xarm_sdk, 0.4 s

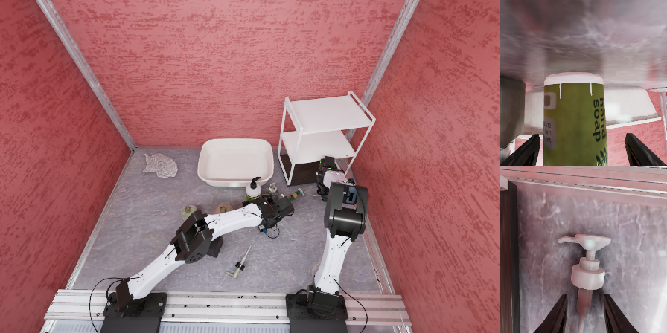R 445 -441 21, 23 -34 -91, -96 -21 -17, 36. L 388 -96 67, 79 29 -54, -33 94 2, 81. Camera -110 -89 898, 64 1 -77, 1 -100 0
right.set_servo_cartesian([445.2, -440.8, 20.7, -169.7, -22.4, -81.6])
right.set_gripper_position(335)
left.set_servo_cartesian([388.2, -95.7, 67.5, 177.3, 57.6, -163.0])
left.set_gripper_position(758)

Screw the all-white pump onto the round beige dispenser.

right.set_servo_cartesian([446.6, -442.4, 18.1, -169.5, -22.4, -82.2])
right.set_gripper_position(332)
left.set_servo_cartesian([373.1, -105.4, 97.2, 180.3, 58.1, -160.5])
left.set_gripper_position(761)
